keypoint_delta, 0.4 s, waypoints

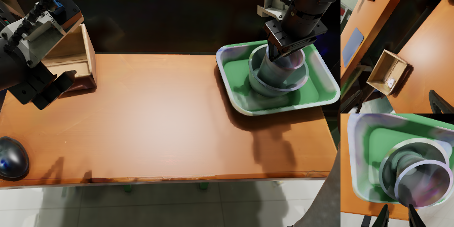R 257 415 366, 6 100 7, 93 -8 36, 29. L -186 299 261, 13 64 76, 63 54 -56, 92. Camera 562, 2 89 46, 100 -3 0

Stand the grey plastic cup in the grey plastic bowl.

R493461413500491569508478568 L500500500503502497497498503
